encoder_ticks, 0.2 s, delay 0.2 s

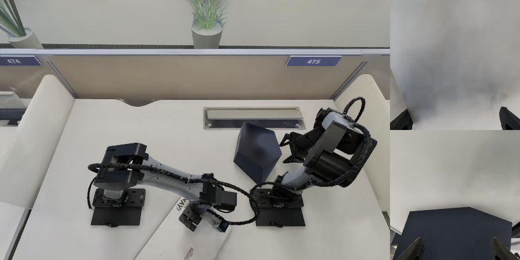R joints -35 84 48 -69 -20 54, 170 -359 68, 0 41 -91, -100 2 1, 73. L joints -96 109 70 -58 10 30, -64 10 28, -16 14 -98, -80 57 21, 93. Camera -179 8 831, 52 0 -86, 0 -100 0
1648,3003,2595,1267,1824,2658,73,952,3291,2844,1390,2164,2385,93

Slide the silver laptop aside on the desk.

1648,3003,2595,1267,1824,2658,73,913,3275,2822,1373,2242,2355,93
